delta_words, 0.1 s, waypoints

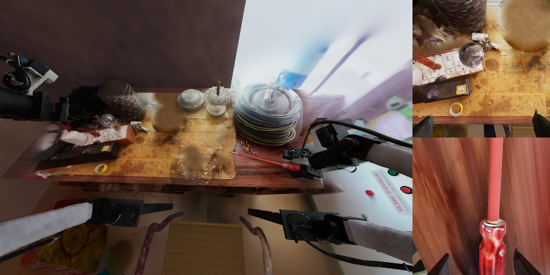R 379 531 135, -24 97 2, 28 5 96, 60. L -429 260 234, 1 89 46, 100 0 -4, 92. Camera 559, -2 87 49, 100 3 0

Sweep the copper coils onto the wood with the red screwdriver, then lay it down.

R right 26 up 73 near 5 tipaway 2 tipright 1 open 1 L right 0
